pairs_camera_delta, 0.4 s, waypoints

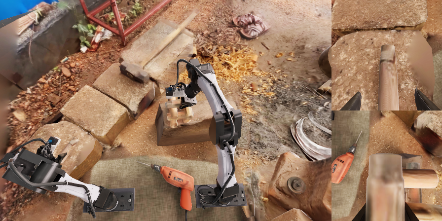R 71 -33 985, -42 49 76, -12 -86 49, 40. L -532 203 1006, 22 -21 95, 88 46 -10, 66. Camera 1310, -1 -48 -88

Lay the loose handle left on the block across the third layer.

R: position x=+7 y=+14 z=+25 rotation rx=+0.2 ry=+0.4 rz=+0.2 grip=-40 | L: position x=+3 y=+7 z=+46 rotation rx=-0.4 ry=+0.1 rz=+0.0 grip=-1
